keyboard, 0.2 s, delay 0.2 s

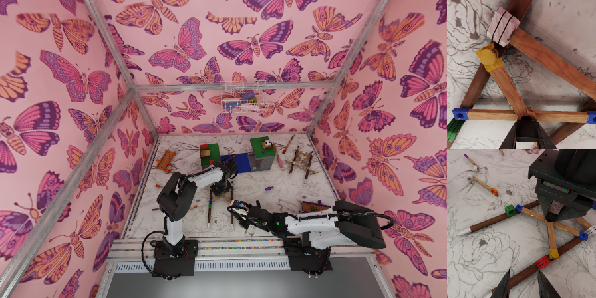R 45 804 266, -70 53 47, 52 -7 85, 28. L -22 848 378, -1 100 0, 86 0 51, 19. Camera 886, -1 77 64, 100 1 0

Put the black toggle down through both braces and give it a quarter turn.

R> z2 L> a2 s2 e10 x19
